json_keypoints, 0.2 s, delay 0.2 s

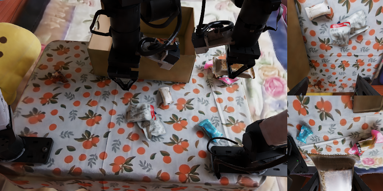R 197 -252 143, -5 -1 -100, 99 -13 -4, 49. L 152 12 155, -1 2 -100, -100 4 1, 77. Camera -198 -43 557, 58 3 -81, 5 -100 0
{"right": {"points": [202.8, -251.2, 263.0, 163.3, -247.8, 144.6, 231.4, -256.7, 141.6]}, "left": {"points": [153.3, 9.7, 274.8, 103.7, 13.7, 155.2, 201.1, 10.3, 154.5]}}

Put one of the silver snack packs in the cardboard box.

{"right": {"points": [231.5, -290.6, 292.4, 198.0, -288.4, 172.7, 262.7, -293.9, 172.1]}, "left": {"points": [133.0, -6.8, 225.0, 82.3, -3.6, 105.7, 180.5, -4.9, 104.3]}}
